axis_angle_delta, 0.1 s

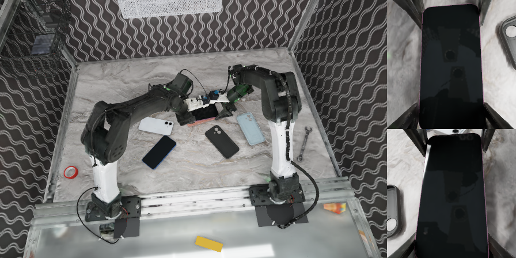R 382 -115 15, -20 73 -66, 97 25 -1, 75. L 353 -7 51, 21 -36 -91, -97 -20 -15, 71. Camera -127 4 848, 46 -2 -89, -8 -100 -2

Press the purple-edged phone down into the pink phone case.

right rotation: -0.56 0.44 0.71 0.1; gripper: 3.5
left position: -0.5 0.4 -1.1; rotation: 0.46 0.89 0.03 3.2; gripper: 6.8
